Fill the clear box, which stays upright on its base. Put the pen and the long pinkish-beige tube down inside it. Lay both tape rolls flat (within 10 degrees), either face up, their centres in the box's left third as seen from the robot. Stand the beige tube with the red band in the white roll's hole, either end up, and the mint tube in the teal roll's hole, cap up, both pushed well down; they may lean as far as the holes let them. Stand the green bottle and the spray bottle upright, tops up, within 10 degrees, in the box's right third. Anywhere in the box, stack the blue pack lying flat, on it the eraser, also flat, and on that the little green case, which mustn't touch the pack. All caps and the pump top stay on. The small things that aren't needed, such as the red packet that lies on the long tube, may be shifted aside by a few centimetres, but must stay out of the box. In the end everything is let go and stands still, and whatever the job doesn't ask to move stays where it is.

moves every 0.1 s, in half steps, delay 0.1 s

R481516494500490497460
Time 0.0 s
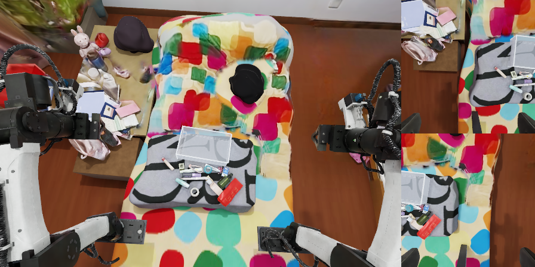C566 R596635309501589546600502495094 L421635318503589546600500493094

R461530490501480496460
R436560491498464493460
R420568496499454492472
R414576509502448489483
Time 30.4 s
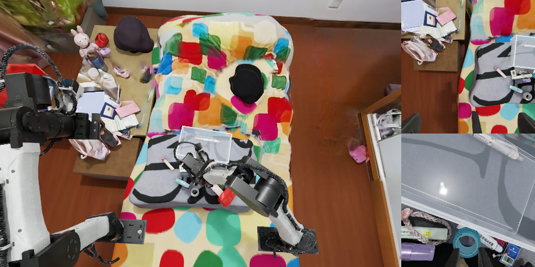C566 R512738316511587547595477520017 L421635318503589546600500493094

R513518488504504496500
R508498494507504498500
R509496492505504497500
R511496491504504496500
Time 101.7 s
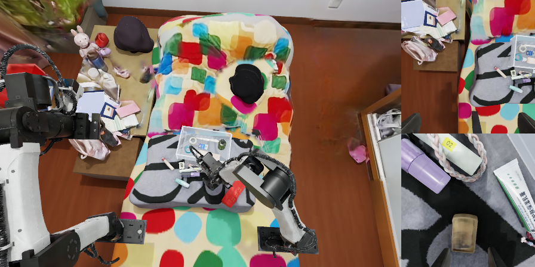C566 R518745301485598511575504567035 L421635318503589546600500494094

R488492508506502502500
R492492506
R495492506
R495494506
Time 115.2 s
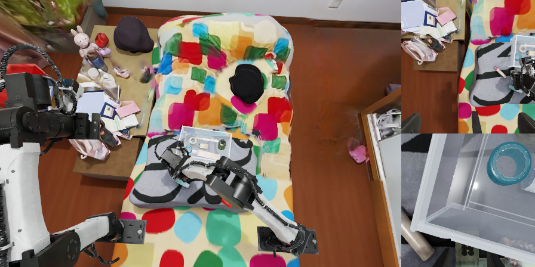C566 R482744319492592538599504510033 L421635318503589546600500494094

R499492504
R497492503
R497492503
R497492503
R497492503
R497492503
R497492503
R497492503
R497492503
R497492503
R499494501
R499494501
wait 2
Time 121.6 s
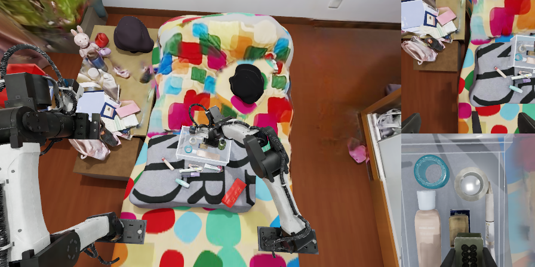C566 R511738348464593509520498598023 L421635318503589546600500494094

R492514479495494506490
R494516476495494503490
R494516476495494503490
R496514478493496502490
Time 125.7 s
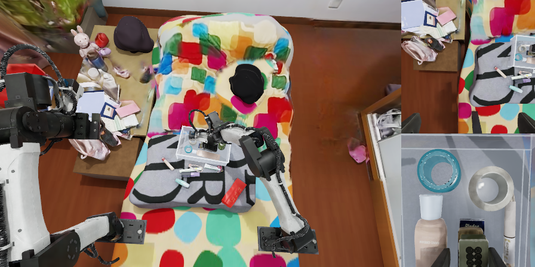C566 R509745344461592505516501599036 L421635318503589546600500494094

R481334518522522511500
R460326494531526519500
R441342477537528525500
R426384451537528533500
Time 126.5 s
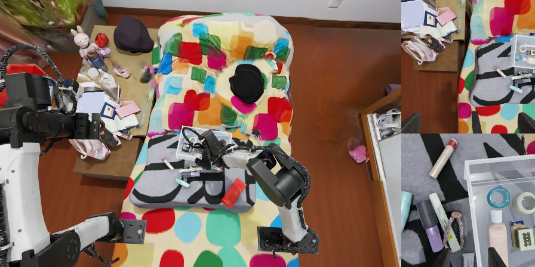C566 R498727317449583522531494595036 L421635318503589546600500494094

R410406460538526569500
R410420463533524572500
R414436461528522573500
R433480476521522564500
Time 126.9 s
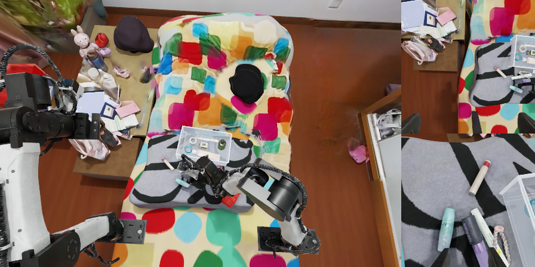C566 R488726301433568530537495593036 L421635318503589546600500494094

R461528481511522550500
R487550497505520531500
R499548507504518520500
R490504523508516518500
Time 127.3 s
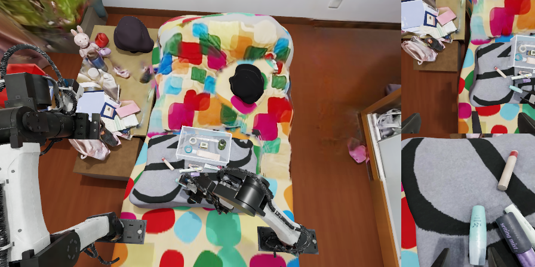C566 R489743292429564530541503591036 L421635318503589546600500494094

R479472530512514519500
R469452534515512522500
R469450534515510519500
R474456533515510516500
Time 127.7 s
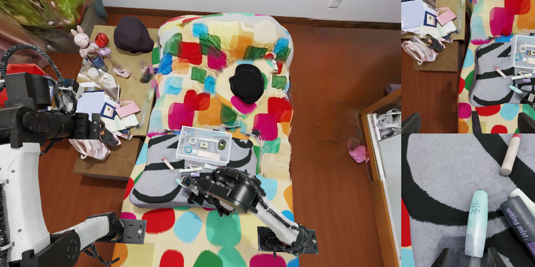C566 R489745292429563531542504590036 L421635318503589546600500494094

R476460533514510515500
R478462528512508513500
R484470521509504511500
R489478512505502507500
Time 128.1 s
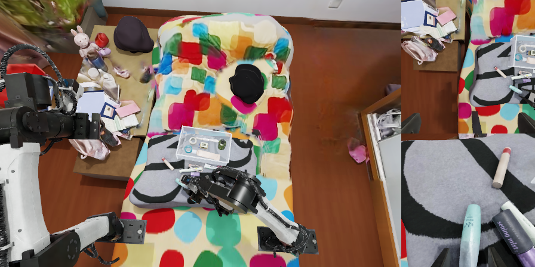C566 R487742295427558536545502589036 L421635318503589546600500494094

R493484507
R496488504
R496490504
R496490504
R496490504
R497492503
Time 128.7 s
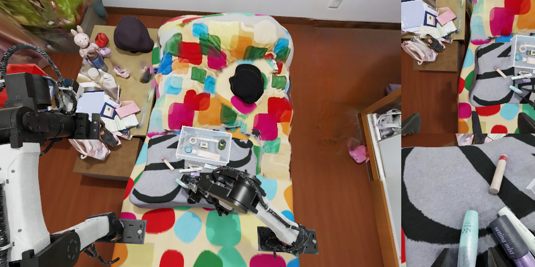C566 R486741296426557537546501589036 L421635318503589546600500494094

hold
hold
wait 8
R503514503501516501505
R506524505501534501505
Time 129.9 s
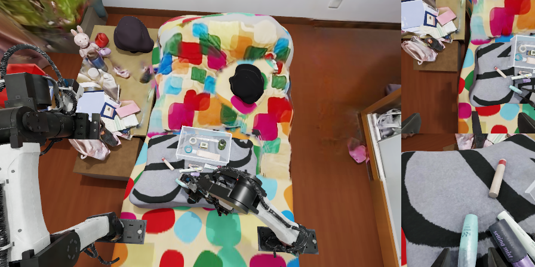C566 R486740296426556538547501588038 L421635318503589546600500494094

R503534500501528501500
R504550490499514499500
R515556492498506496500
R518552498500506494500
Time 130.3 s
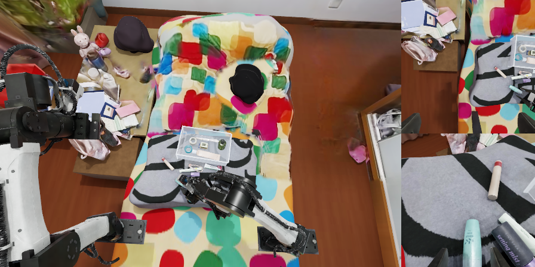C566 R484742296429555544553502585040 L421635318503589546600500494094

R515542498500504494500
R514538499498504496500
R515532498
R517532496498504496500
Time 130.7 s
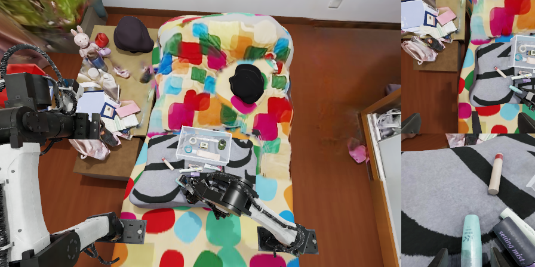C566 R484744296429555544553502584040 L421635318503589546600500494094

R518532495498504496500
R518532495498504496500
R518532495500504494500
R517530496500504494500
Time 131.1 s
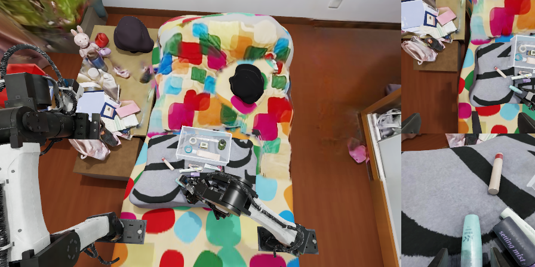C566 R484745296429555544554502584040 L421635318503589546600500494094

R514526496498504496500
R507512498
hold
hold
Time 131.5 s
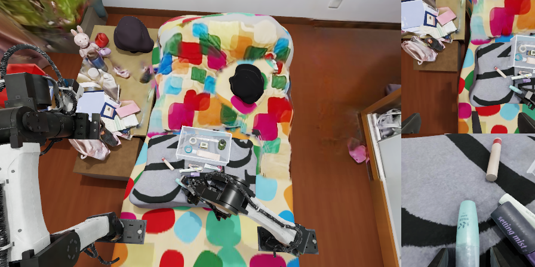C566 R486748296431556545555501583040 L421635318503589546600500494094

hold
hold
hold
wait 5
R501502499500500497470
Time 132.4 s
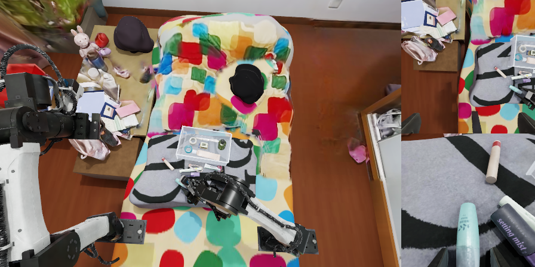C566 R486748296431556545555501583040 L421635318503589546600500494094

R501502499500500497470
R501502499500500497484
R503502500499500499490
R501502501499500499491
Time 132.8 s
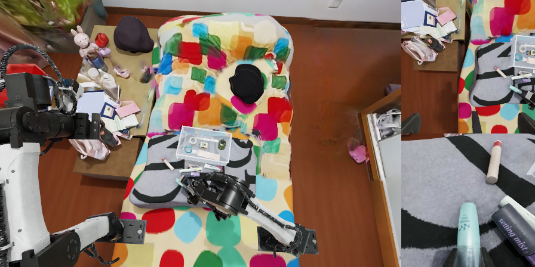C566 R486748295431556545555501583020 L421635318503589546600500494094

R503502500499500499491
R496458504501500501490
R491416508502500504490
R497374500496502502490
R500348497490504502490
R516380491459518498490
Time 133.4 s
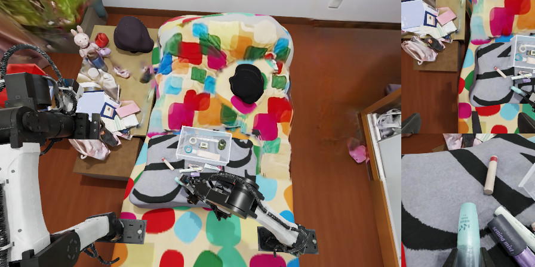C566 R485732296430555546556502583020 L421635318503589546600500494094

R537432479429528490490
R547482489409540488490
R548502503400548489490
R534502528405558496490
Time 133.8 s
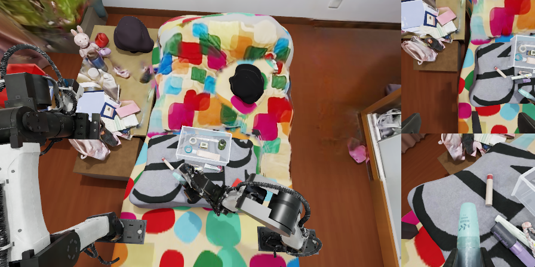C566 R486720297437568538568526568020 L421635318503589546600500494094

R525494535409562503490
R518488534412564505490
R516486533413566508490
R517490532412566505490
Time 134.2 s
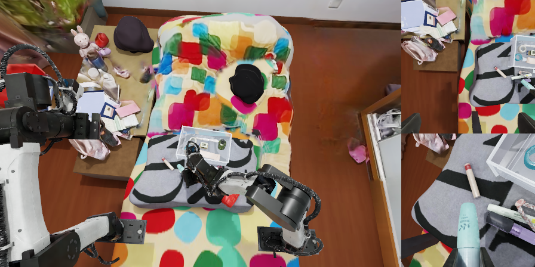C566 R486717306445578529583549528020 L421635318503589546600500494094

R520500529411568504490
R523512523409568500490
R528520517406568497490
R528518514408570496490
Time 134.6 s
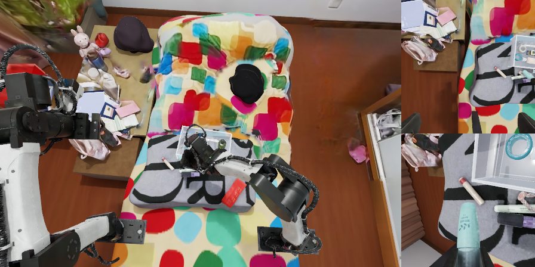C566 R486713316448584518581555480019 L421635318503589546600500494094

R526512515408572496490
R527508518407572493490
R528508517407572493490
R531506517407572490490
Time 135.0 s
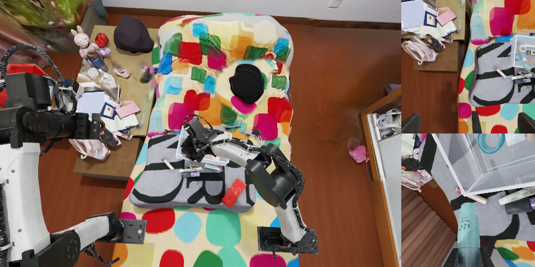C566 R485712325451587505565541436019 L421635318503589546600500494094

R532506512407572487490
R523510531416568492490
R516514549425564495490
R510558549451542502490
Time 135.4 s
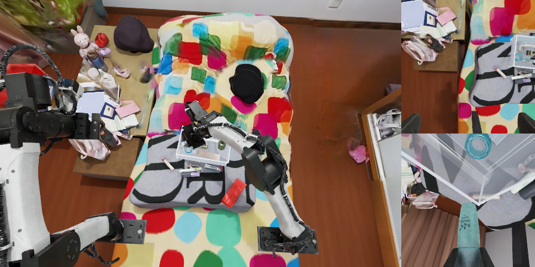C566 R484711338450587495538517409019 L421635318503589546600500494094

R511598542473522503490
R520616499476510497490
R516610485479504497490
R509560487485502502490
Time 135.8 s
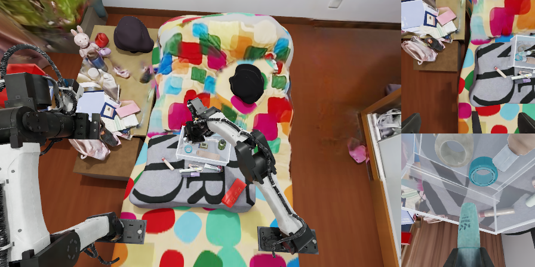C566 R487728342452587490529505405019 L421635318503589546600500494094

R504522493490502505490
R503502497492502506490
R504502493490502505490
R506502490489502503490
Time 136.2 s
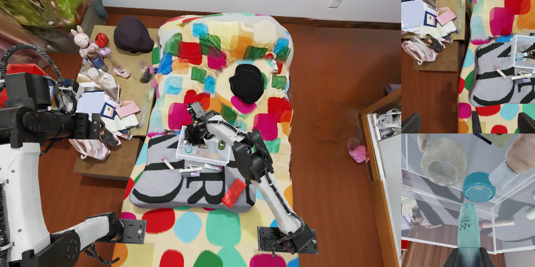C566 R486730342452587491529506405019 L421635318503589546600500494094

R506502490489500503490
R507504493492500503490
R507504495493500502490
R508506497
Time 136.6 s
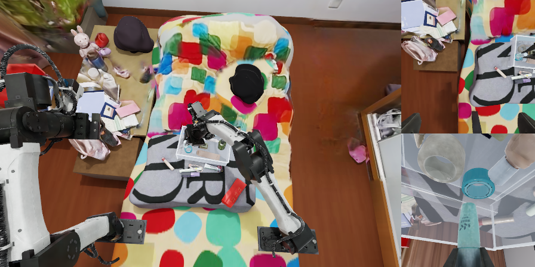C566 R486729342449585489529505404019 L421635318503589546600500494094

R505508494
R504506493
R502504494
R501500496
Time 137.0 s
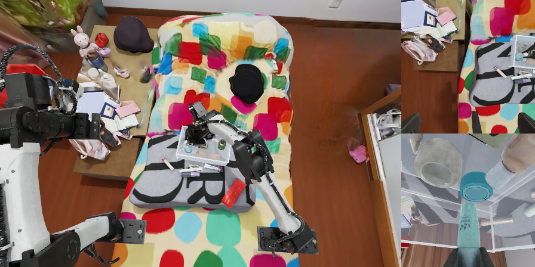C566 R487730342450585487528503404019 L421635318503589546600500494094

hold
hold
hold
hold
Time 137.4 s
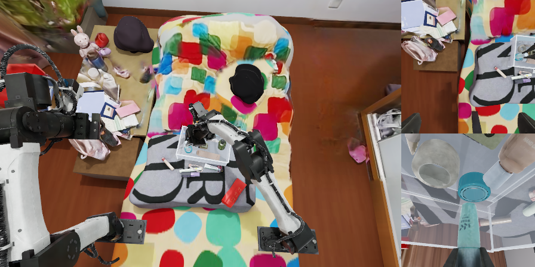C566 R487730342450585487528502404019 L421635318503589546600500494094

hold
R503500503500502500490
R506500505
R506500505
R506500505
R506500505
R504500504
R504500504
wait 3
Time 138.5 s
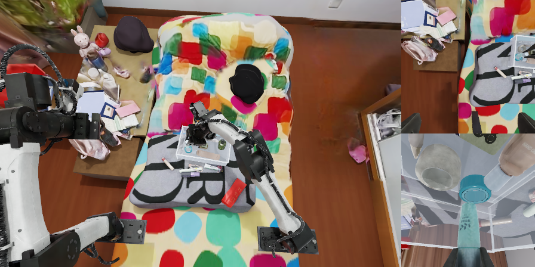C566 R488730342450586487528502404019 L421635318503589546600500494094

hold
R501506496499500499490
R502512494
R504518493497500497490
R505518491
R506524490496500496490
R508528488494500495490
R508532485494500495490
R508528488494500495490
R506524490496500496490
R506524490496500496490
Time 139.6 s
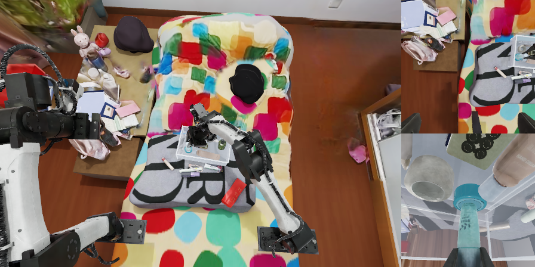C566 R489734341451586485528500404019 L421635318503589546600500494094

R506524490496500496490
R506522490496500496490
R506524490496500496490
R506524490496500496490
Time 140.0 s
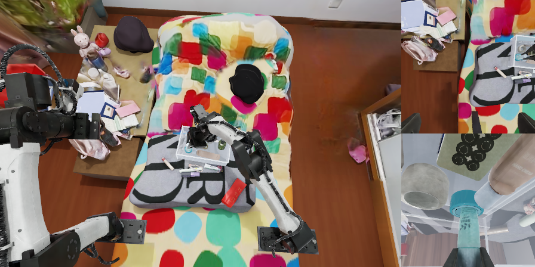C566 R489736340452586484528498404019 L421635318503589546600500494094

R508526488494500495490
R506524490496500496490
R505518491
R504514493
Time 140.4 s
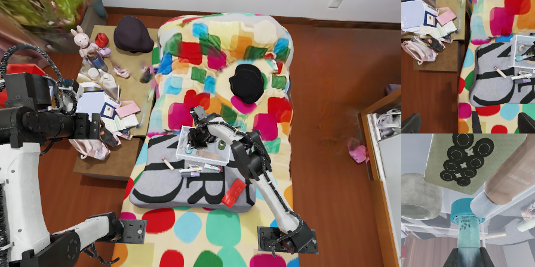C566 R490737340452586483528497404019 L421635318503589546600500494094

R504514493
R504512493
R504512493
R504512493
R504512493
R504512493
R504512493
R504512493
R504512496
R504512496
R500500500500500500490
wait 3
R500500500500500500527 L500500500500500500460
R500500500500500500527 L500500500500500500460
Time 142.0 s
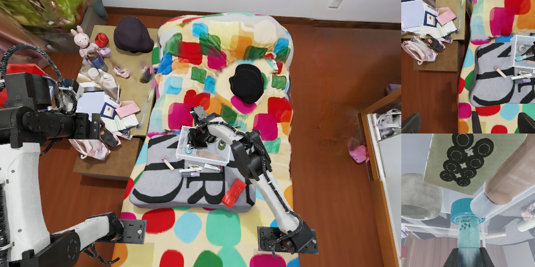C566 R490738340452586483528497404027 L421635318503589546600500494075

R500500500500500500518 L500500500500500500460
R498486506 L500500500500500500478
R494476510 L500500500500500500488
R494476510
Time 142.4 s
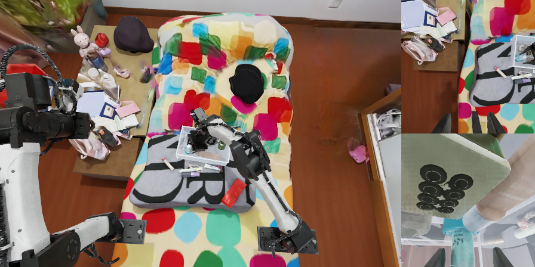C566 R490741338453586481528494404045 L421635318503589546600500494034

R494476510
R494478510
R494478510
R491442510504496501500 L517518496497508503500
R489406512504494501500 L531536493498516506500
R487368521517476507500 L555568490491526510500
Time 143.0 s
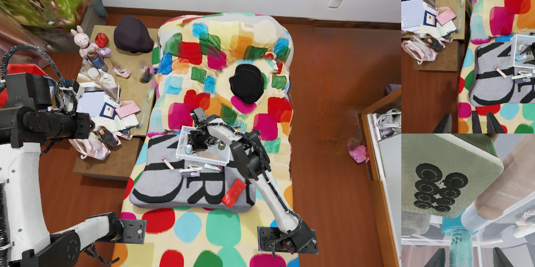C566 R491738338454587480528493404045 L422638317505590544600499491034

R485342526531460514500 L567580490490536515500
R497338524544448517500 L574588498491540519500
R512346516551440518500 L573592506493542520500
R543374500555438517500 L571594510493544523500
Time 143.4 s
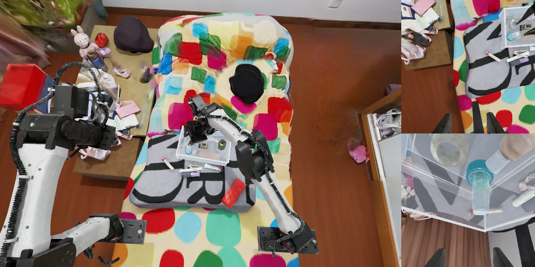C566 R488716342451586486546512412045 L436654314509594532595502469034

R569402494558438516500 L573592511493546523500
R593438489560440513500 L573598511489546528500
R596456494566440516500 L574608507486546531500
R594466490569438516500 L572610503486546533500
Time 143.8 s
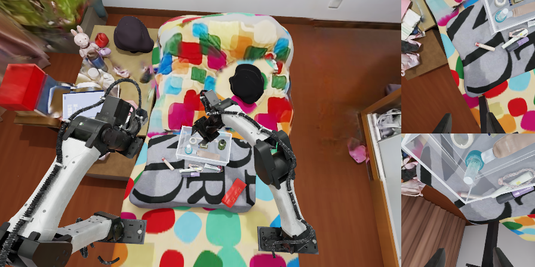C566 R503704335450586489567530432045 L450669313506597522583507445034

R590466489570436514500 L571608499486546533500
R589466490574436513500 L568606499488546535500
R590466492576436511500 L568606496489546536500
R593468489576436508500 L566608492490546539500
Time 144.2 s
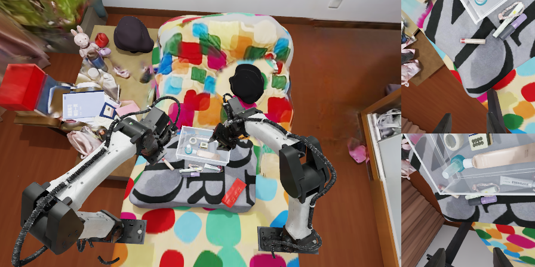C566 R521701326448585495580546462045 L464685312496599513565512425034

R593468489577436504500 L564608488490546539500
R593470486575436500500 L563608489491546540500
R595472483575438497500 L566600495493544542500
R599472481573440493500 L572596500495544539500
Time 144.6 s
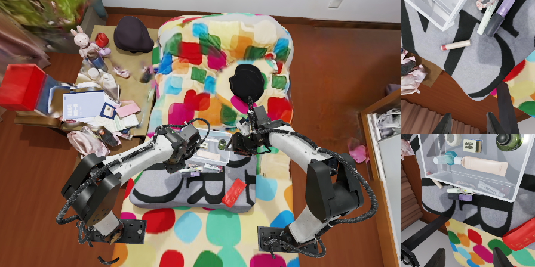C566 R538697320447585505585553498045 L476704308479598507542515410034

R602476478573442490500 L574594498497544537500
R605476475573446484500 L568600496498542538500
R606476471570448482500 L565604493497540540500
R610476469567454476500 L556608494498536536500
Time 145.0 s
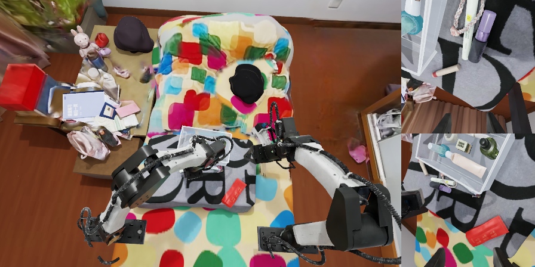C566 R556694312449584519584544530045 L491721307467594510519518403034

R613476466562460472500 L544608493496532534500
R614480459555470468500 L515590492496524531500
R615482455549476466500 L500574494497516527500
R611484454538488467500 L481540494497512524500
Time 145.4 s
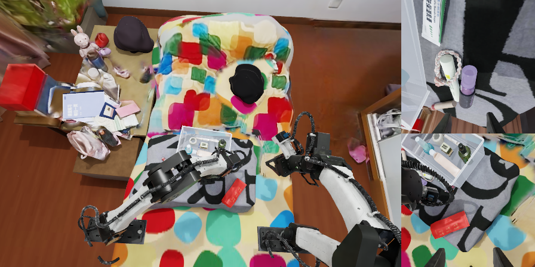C566 R577690306458582539585521548045 L501738306460591514506518402034

R604484458531496468500 L479518497498508520500
R582488468521502476500 L476504497498508517500
R565490478513506482500 L476502494498506517500
R533496490508500488500 L473502492497506519500
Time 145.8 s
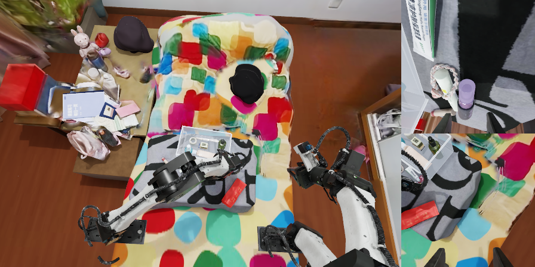C566 R593687300472581551590504544045 L501740307460590515505518402034

R514500496505496494500 L473502492495506517500
R503500500504494496500 L473502492497506516500
R501500501504496498500 L475502492497504513500
L483500493496504510500
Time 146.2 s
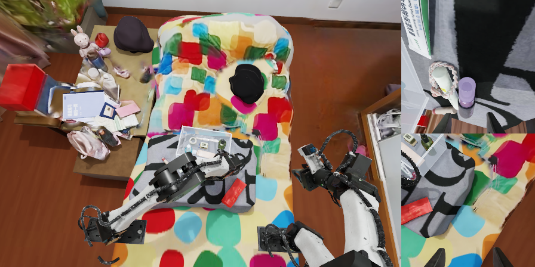C566 R594687299473582551590502544045 L499740307456588515502518402034

L488500495498502506500
L493500496
hold
hold
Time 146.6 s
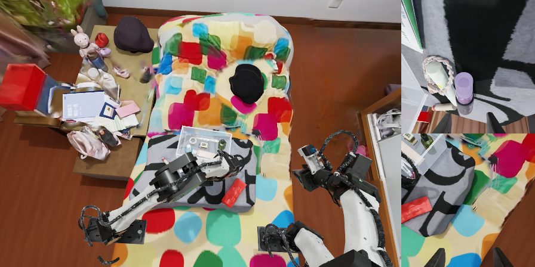C566 R595687299473582551589501545045 L498740306453587515501517402034

hold
R499498504
R499498504
R500498503
R502498504
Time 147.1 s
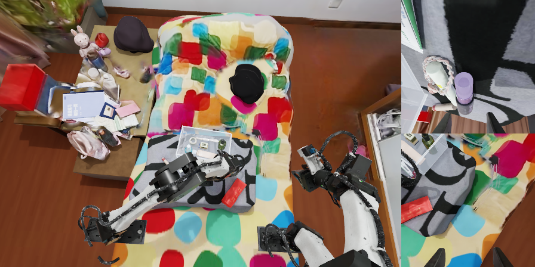C566 R594687299473581551589502545045 L498740306453587515501517402034

R502498504
hold
hold
L504500501
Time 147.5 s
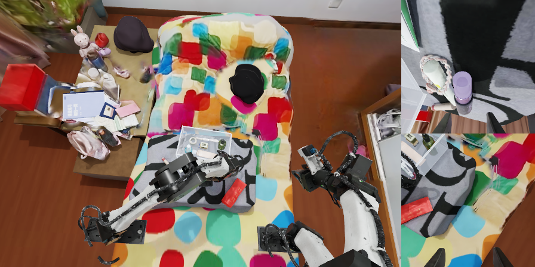C566 R594687299473581552589502545045 L497740306453587515501517401034

L504500501
L504500501
hold
L504500501
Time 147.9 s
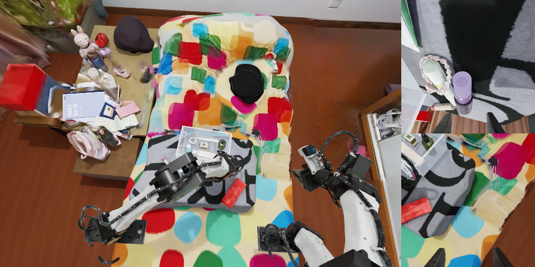C566 R595687299473581552589501545045 L497740306453587515501517401034

L509502505484502488500
L515504508466506478500
L513508512463504475500
L511506521470498476500
L514504518483496483500
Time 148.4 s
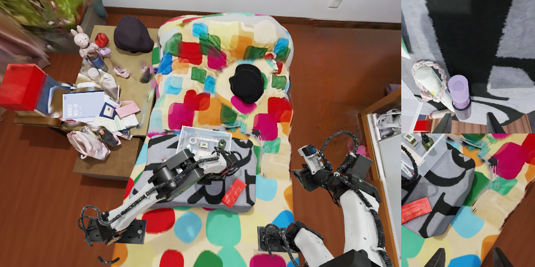C566 R595687299473581552589501545045 L496742307457590503500504400034

L520502510494498486500
L526502507497500489500
L524504506497500489500
L523504504498498490500
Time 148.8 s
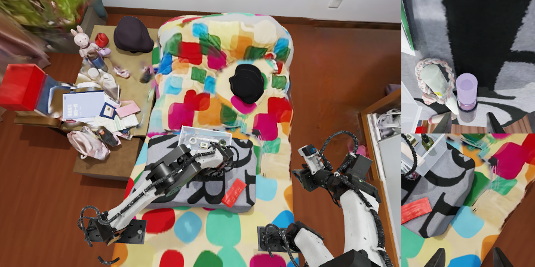C566 R595687299473581552589501545045 L495742308459591501501501400034

L521504503498498490500
L521504503498498490500
L520504504498498490500
L519504503497498492500
L519502503498498493500
